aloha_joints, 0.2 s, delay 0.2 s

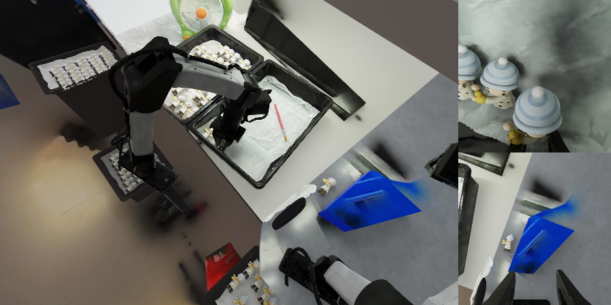R joints -13 77 99 -85 -7 -11, 272 -352 314, 46 1 -89, 0 -100 -1, 43. L joints -38 111 76 -76 9 -41, 193 127 56, -37 8 -93, 7 -99 -11, 22. Camera -84 -76 715, 37 23 -90, 53 -85 0
[-0.659, 1.933, 1.327, -1.319, 0.165, -0.721, 0.23, -0.231, 1.345, 1.736, -1.490, -0.119, -0.198, 0.45]

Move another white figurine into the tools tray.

[-0.543, 1.730, 1.478, -1.603, 0.085, -0.502, 0.00, -0.231, 1.345, 1.736, -1.490, -0.119, -0.198, 0.45]
